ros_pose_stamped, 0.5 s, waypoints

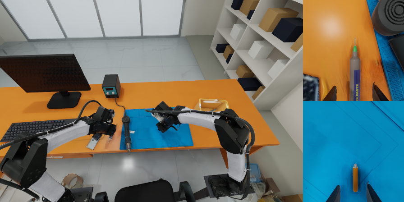R 340 -91 43, 26 23 -94, 63 -78 -1, 33. L 346 225 51, 38 -13 -92, -31 -95 1, 44. Camera -78 -3 806, 64 -4 -76, -8 -100 -1
right_pose: {position: {x: 0.3400, y: -0.0909, z: 0.0433}, orientation: {x: -0.928, y: -0.328, z: -0.164, w: 0.064}}
right_gripper: {position: 0.0326}
left_pose: {position: {x: 0.3463, y: 0.2249, z: 0.0515}, orientation: {x: 0.966, y: -0.155, z: 0.202, w: 0.036}}
left_gripper: {position: 0.0442}

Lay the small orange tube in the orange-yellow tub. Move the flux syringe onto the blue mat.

right_pose: {position: {x: 0.3425, y: -0.0916, z: 0.0450}, orientation: {x: -0.926, y: -0.332, z: -0.168, w: 0.057}}
right_gripper: {position: 0.0337}
left_pose: {position: {x: 0.3432, y: 0.2254, z: 0.0455}, orientation: {x: 0.968, y: -0.155, z: 0.197, w: 0.031}}
left_gripper: {position: 0.0441}
